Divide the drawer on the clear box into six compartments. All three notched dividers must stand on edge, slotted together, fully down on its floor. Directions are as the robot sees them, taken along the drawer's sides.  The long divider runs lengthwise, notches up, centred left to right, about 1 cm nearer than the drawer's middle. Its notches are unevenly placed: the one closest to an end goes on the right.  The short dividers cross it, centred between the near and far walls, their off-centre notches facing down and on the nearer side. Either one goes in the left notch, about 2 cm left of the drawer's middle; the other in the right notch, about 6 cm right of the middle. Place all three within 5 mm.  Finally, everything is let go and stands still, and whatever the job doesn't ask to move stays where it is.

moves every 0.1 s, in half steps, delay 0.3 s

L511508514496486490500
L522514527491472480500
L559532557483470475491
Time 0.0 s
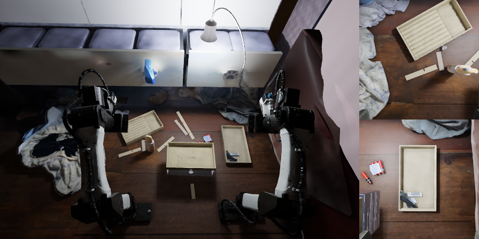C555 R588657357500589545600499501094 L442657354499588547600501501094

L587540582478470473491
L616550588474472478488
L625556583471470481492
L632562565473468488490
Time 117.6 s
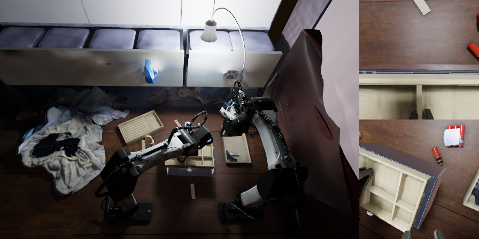C555 R555676356462592506590535528021 L516701351500591542600501498003

hold
L499502499499500499514
L499502499500500500514
L499500499499500501511
L500496500
L501494501
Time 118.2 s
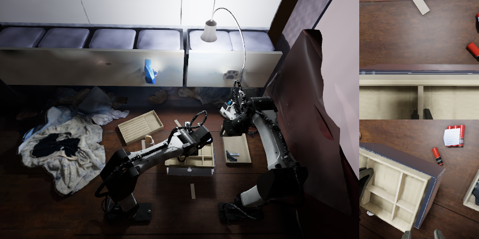C555 R555676356462592506590535528021 L515702351500591541600501498015

L501494501
L501494501
L501494501
L501494501
L501494501
L501496501
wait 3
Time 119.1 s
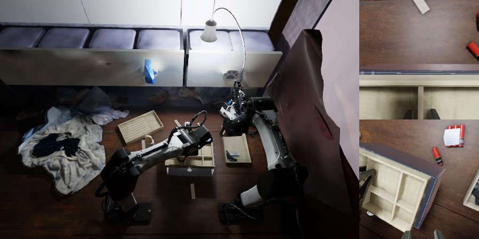C555 R555676356462592506590535528021 L516701352500591542600500498015

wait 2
L484496490497498506500
L473492482492496511500
L469466472493492513507
L467442468494488511507
L477416447497486509505
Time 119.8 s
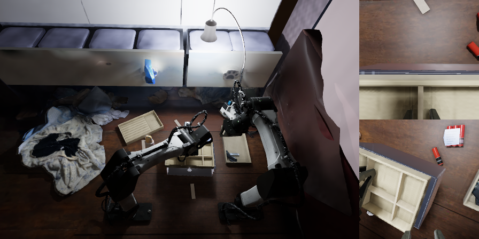C555 R555676356462592506590535528021 L515701351499592540600502498015

L485400424500488506500
L500392408503494500500
L507388404506498494500
L503406425506498491500
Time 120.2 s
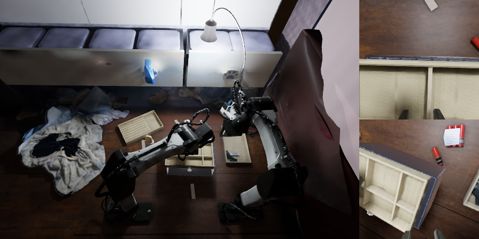C555 R555676356462592506590535528021 L515690346494592539600506500023

L498426445506498491500
L486458469504494496500
L480476483503494497500
L482486490501494499500
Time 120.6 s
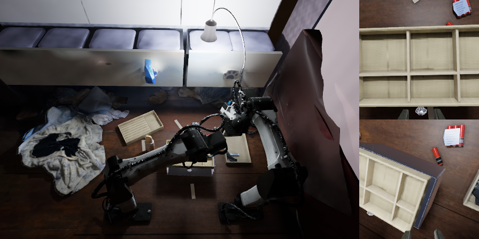C555 R555676356462592506590535528021 L522676333501591541600501496023

L484486493503496497500
L486486495503496497500
L486484495504496496500
L487486496504496496500
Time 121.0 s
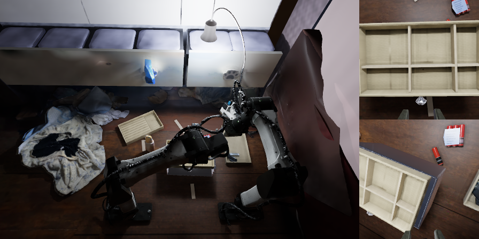C555 R555676356462592506590535528021 L521675332499591541600502497023

L490490496
L494498497
L499506499
L500508500
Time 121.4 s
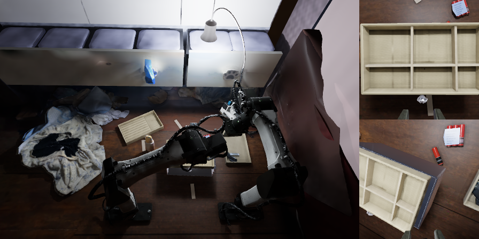C555 R555676356462592506590535528021 L519672332501590543600500499023

L500508500
L500508500
L500508500
L500508500
L501506501
L501504501
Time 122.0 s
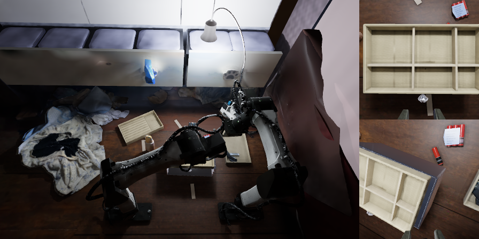C555 R555676356462592506590535528021 L519672331501590543600500499023

hold
hold
hold
hold
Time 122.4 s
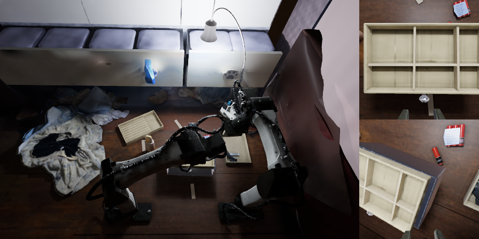C555 R555676356462592506590535528021 L519673331500590543600500499023

hold
hold
hold
hold
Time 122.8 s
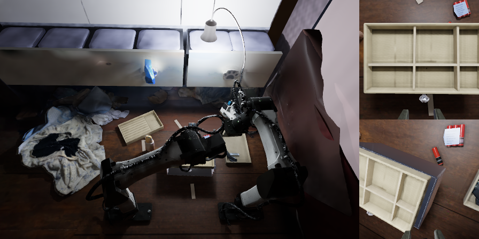C555 R555676356462592506590535528021 L519673331500590543600500499023

hold
hold
hold
hold
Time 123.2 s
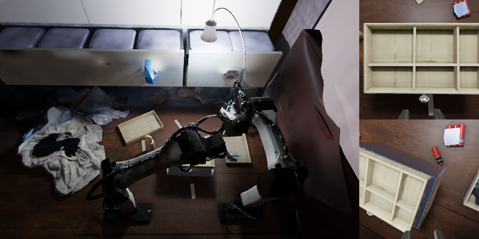C555 R555676356462592506590535528021 L519673331500590543600500499023

hold
hold
hold
hold
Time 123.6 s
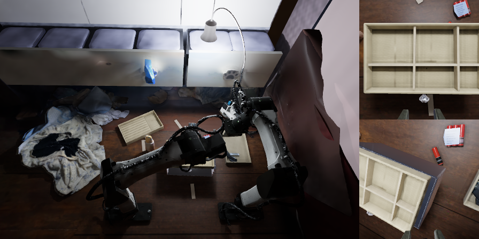C555 R555676356462592506590535528021 L519673331500590543600501499023

done
